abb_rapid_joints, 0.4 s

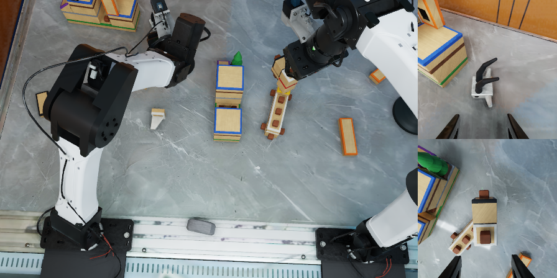R joints 25 103 97 -70 0 -4, 349 -139 174, 22 10 -97, 48 -88 2, 49. L joints -27 125 73 10 -42 -32, 514 178 40, 79 35 -50, 41 -91 1, 49. Camera -30 42 792, 32 0 -95, 4 -100 1
T_ROB_R: MoveAbsJ [24.8,102.6,96.8,-70.3,-0.3,-3.7], vmax, fine, tool0;
T_ROB_R: g_MoveTo 49.2;
T_ROB_L: MoveAbsJ [-26.7,124.9,72.8,10.0,-41.9,-32.0], vmax, fine, tool0;
T_ROB_L: g_MoveTo 48.7;

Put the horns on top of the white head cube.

T_ROB_R: g_MoveTo 49.6;
T_ROB_L: MoveAbsJ [-25.9,125.7,73.3,11.0,-41.5,-31.0], vmax, fine, tool0;
T_ROB_L: g_MoveTo 49.0;
